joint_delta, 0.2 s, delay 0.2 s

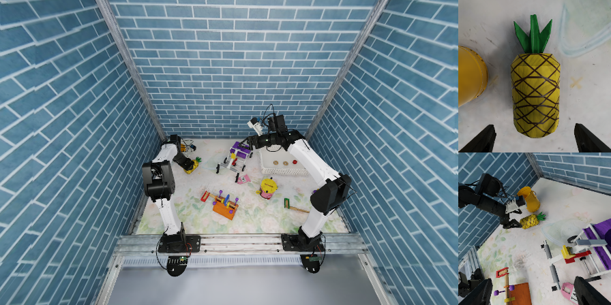R joints 23 103 106 -44 -38 7, 398 -19 313, 30 80 -51, 66 -56 -50, 85. L joints 7 114 91 -54 10 43, 428 334 80, 23 -14 -96, -59 -81 -3, 81. Camera -138 74 864, 65 -1 -76, -1 -100 1

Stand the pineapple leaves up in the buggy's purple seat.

R500500500499500500501 L492523481539498492501
